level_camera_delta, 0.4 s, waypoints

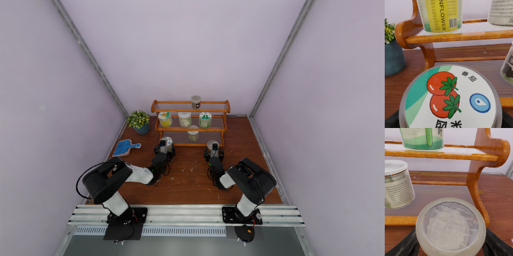R 121 699 409, 6 17 98, 100 -4 -5, 77. L -189 680 427, 0 18 98, 100 5 -1, 81. Camera 780, -2 77 64, 100 2 0

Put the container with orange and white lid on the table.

R504508470502505503493 L443501473506493494493
